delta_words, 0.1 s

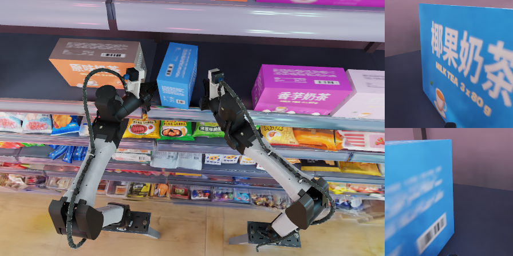R 50 571 507, -36 2 93, 93 3 36, 0. L -119 570 497, 70 2 72, 72 -6 -69, 0. Camera 894, 1 87 49, 100 -1 0

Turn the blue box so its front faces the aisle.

R left 12 down 4 away 4 ccw 3 L away 3 tipaway 0
